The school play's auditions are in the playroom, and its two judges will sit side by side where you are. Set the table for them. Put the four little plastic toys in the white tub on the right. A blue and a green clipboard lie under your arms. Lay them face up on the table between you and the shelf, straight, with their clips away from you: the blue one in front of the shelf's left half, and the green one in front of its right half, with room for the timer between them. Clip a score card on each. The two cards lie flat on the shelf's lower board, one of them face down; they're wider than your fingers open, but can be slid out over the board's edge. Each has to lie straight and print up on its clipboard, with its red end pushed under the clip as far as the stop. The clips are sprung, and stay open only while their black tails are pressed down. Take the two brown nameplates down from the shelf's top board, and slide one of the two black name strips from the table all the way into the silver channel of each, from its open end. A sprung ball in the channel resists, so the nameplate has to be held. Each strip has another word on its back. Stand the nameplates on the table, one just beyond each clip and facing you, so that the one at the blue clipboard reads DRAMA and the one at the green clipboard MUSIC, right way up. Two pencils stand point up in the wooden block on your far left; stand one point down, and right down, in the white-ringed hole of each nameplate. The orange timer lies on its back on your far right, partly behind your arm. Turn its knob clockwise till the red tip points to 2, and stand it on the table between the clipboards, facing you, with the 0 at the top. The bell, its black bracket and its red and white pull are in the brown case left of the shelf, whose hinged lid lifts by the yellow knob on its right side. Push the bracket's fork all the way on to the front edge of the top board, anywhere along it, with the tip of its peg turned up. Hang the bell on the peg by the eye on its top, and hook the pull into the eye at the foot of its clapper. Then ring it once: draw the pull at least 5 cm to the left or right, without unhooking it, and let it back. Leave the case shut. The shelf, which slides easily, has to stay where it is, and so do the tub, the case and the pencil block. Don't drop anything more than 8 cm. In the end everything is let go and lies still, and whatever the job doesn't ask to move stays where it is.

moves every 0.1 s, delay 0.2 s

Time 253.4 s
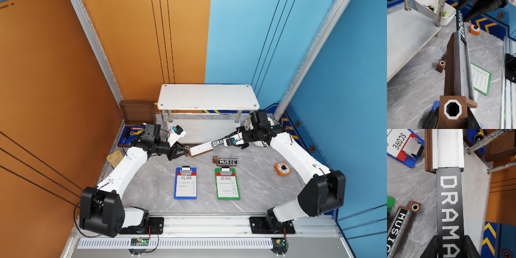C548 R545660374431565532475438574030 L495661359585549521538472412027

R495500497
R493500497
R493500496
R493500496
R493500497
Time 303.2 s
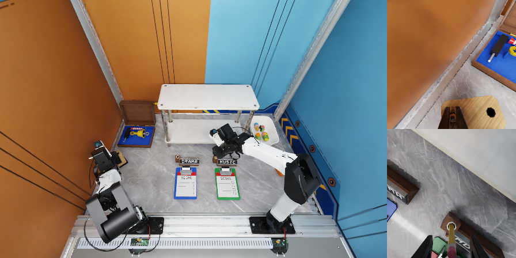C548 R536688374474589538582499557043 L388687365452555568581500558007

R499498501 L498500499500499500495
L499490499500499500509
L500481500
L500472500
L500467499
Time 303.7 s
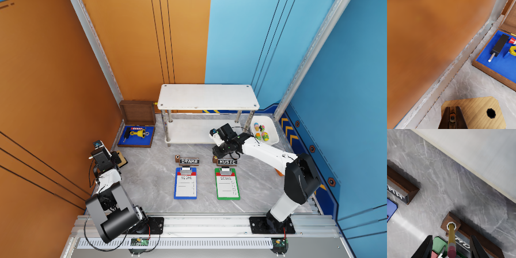C548 R536688374474589538582499557043 L388685365452556567581500559008

R501492498 L500469499
R503486495 L501473498
R507476490 L502475498
R510467485 L503475497
R510458479502501504500 L503474497
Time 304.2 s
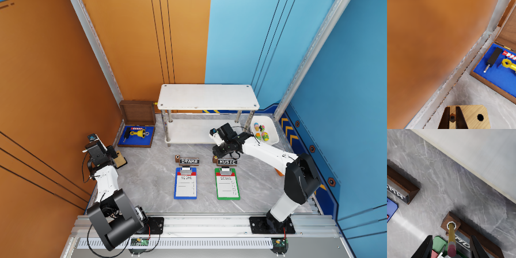C548 R536687374475589538582499557043 L387673365450554568581500559008

R509454475502502506500 L503475497
R503459467501505512500 L504470497
R496464461500508518500 L504465496498500498500
R490469458500509522500 L514470496496500493500
R489476458499510524500 L524480495495501488500
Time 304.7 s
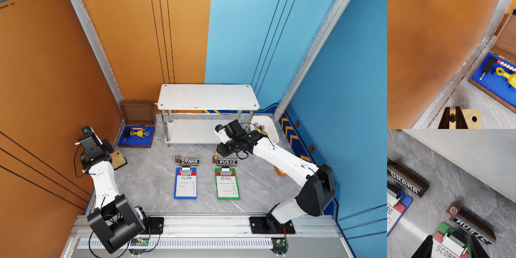C548 R538669366467584543584505554043 L386657365450553568581500559008

R486477465499511525500 L539497494492501481500
R484477469499511526500 L547508492490500475500
R488483481500509520500 L538514492491500479500
R488483483500509520500 L537514491490499478500
R487482484501510521500 L540516491489498475500
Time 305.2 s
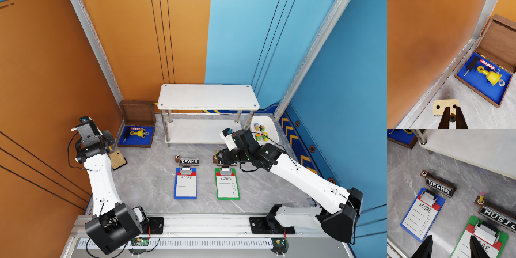C548 R535660352451574547585526546043 L397647366459560568582492557008

R489486486501508517500 L534513495491499479500
R490481488502510519500 L538511495491499478500
R490479491503512521500 L542513494490499475500
R491485492502510517500 L537512496491500479500
R491483494502511519500 L540511495491500477500
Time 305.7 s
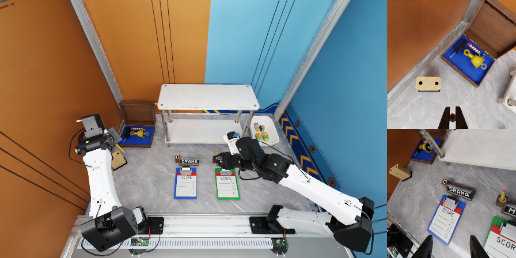C548 R530654344440562551580545540043 L408646364472573563578479559008

R490479497503512521500 L543511493490500475500
R493484497503510517500 L537510495491500479500
R493482498503511519500 L541508495491500477500
R492479501503513522500 L545508494490500475500
R493484501503511518500 L538508495491500479500
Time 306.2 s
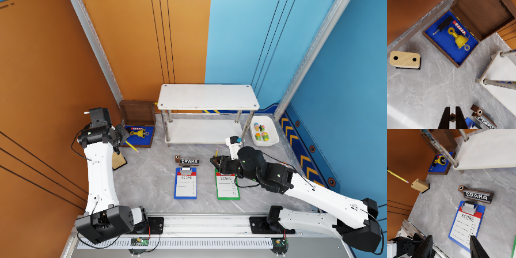C548 R525648339433547557572562533043 L423645363491581558571465561008

R493482503503512520500 L541507495490500477500
R493479506504513523500 L544507494489500475500
R495483505504511519500 L538506495490500479500
R495481507503511521500 L542506494490500477500
R494477510504512523500 L545505493489500476500
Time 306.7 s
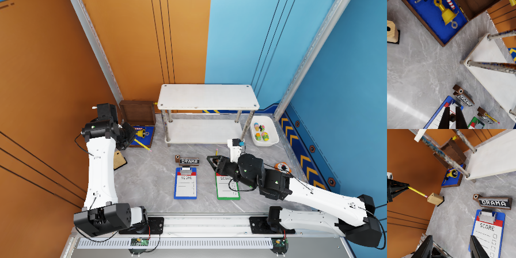C548 R520644338431534564562574528043 L435644363509584553563454562008

R495483508503510519500 L538504495491500479500
R494486510503510520500 L541503496490500478500
R494485513503511522500 L544502495489500476500
R496488511503510519500 L538503496490501479500
R495486514502510520500 L541502495490501477500
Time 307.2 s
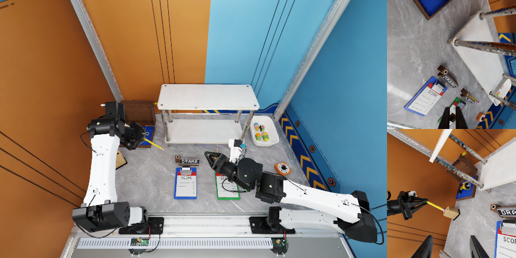C548 R517638340432517571547585524043 L449643362527583548553445565008

R496483517503511523500 L544501495489500475500
R498486515503509519500 L539502496490501479500
R501492510502506513500 L542502497489501478500
R506493505502504509500 L544502497488500476500
R506495502501503506500 L538504498489500479500
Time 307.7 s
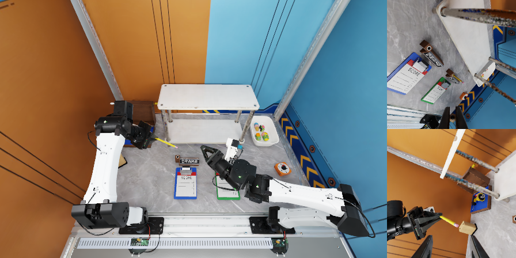C548 R513635345437503578531593522043 L462641361546578543540439568008

R505500501501503503500 L538505498489500479500
R505503501 L536503499490500479500
R504504502 L537502498491501479500
R503502501 L528500497493501484500
L524498496494501486500
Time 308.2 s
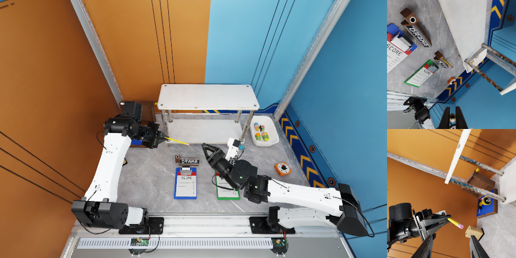C548 R514633346440498580526594522043 L476641361563569536525438574008

L522497495495501487500
L522499494494502487500
L520501494494502488500
L517501495495502489500
L516501495495502490500
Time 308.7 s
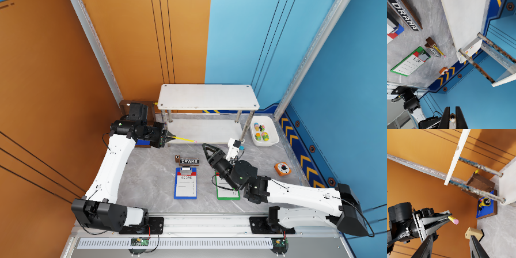C548 R514633346440497580525594522043 L482639362570562535518437576008

L516501494495502491500
L516501494495502491500
L514502494495502492500
L510503494496502493500
L507503494497502495500
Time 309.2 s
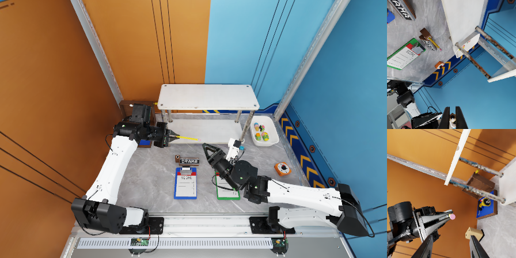C548 R514633346440497580525594522043 L487638362574558534513438577008

L506504494497502496500
L506504494496503496500
L506505494496503496500
L505505494496502497500
L503503496498502498500
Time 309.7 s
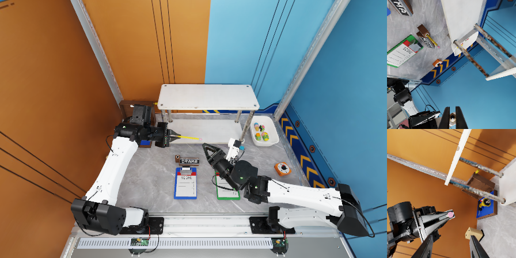C548 R514633346440497580526594522043 L488638362576556533511438577008

L502500498
hold
hold
hold
hold
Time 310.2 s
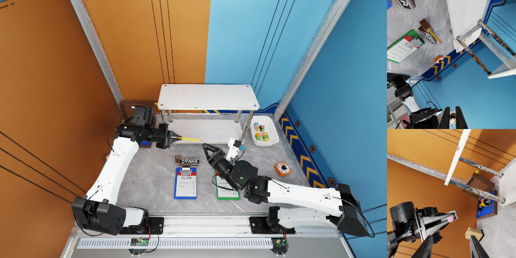C548 R514633346440497580526594522043 L489639360578554530511440579008

R494500506500499500493 L499500500500500501490
R489499513500499500493
R484499516 L499500500500500501494
R482494516 L499500500500500501494
R483487513501498504500 L499500500500500501494
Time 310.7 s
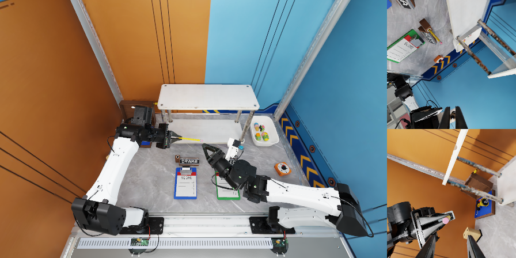C548 R514635348441500580528594521037 L489639360578554530511439579007

R488483508502499505500
R489483507502499505500
R490485507502499505500
R489485509502499505500
R489486510501499505500
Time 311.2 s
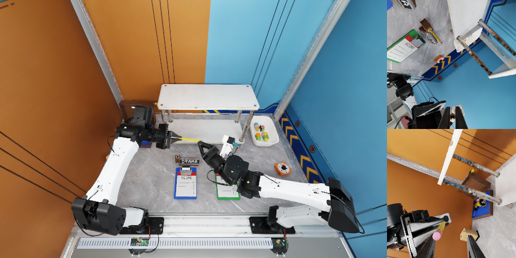C548 R509636352440501580530593521037 L489639360578555530512440579007

R489485509501499505500
R490486508501499505500
R492487505501499504500
R494488504501499504500
R495487503501499505500
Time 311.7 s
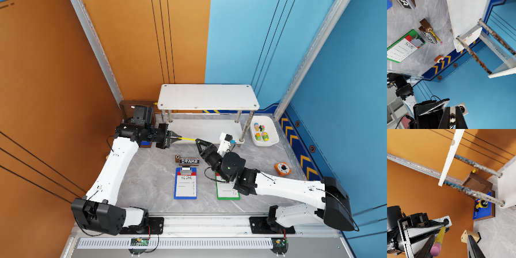C548 R507636354440501580530593521037 L489639360578555530512439579007

R495487503501500505500
R495488503501500504500
R495488503501500504500
R496489502501500504500
R498493501501500503500
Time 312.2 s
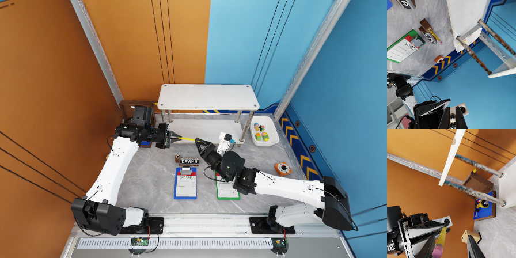C548 R507635354440501580529593521037 L489639360578555530512439579007

R499497501
hold
hold
hold
R500500500500500500463
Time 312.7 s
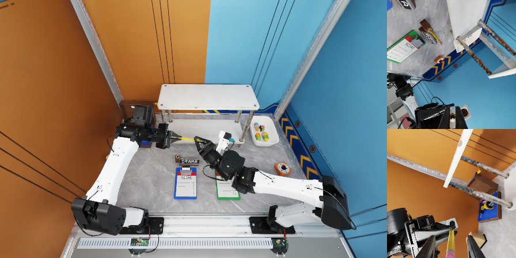C548 R506633355440498580526594522037 L489639360578555530512439579007

R500500500500500500463
R500500500500500500486
R500500500500500500493
R500500500500500500493
R500500500500500500493
